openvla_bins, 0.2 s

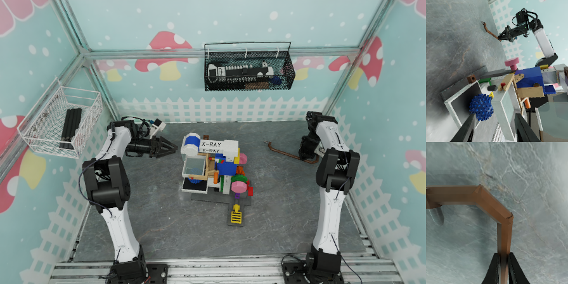R 430 75 1036, -2 63 78, -42 70 -58, 12. L -158 30 859, 94 13 31, 34 -28 -90, 47. Camera 892, 0 -63 -77

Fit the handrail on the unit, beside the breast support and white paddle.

128 128 128 128 128 128 0 128 128 128 128 128 128 129
